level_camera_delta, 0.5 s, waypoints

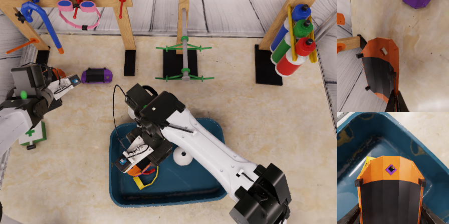R -69 657 107, -31 90 -29, -71 -2 70, 73. L -406 686 325, -33 75 58, 36 66 -66, 5. Camera 754, 0 94 34, 100 0 0

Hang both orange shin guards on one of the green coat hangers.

R501497501500501501487 L502496501501500499495
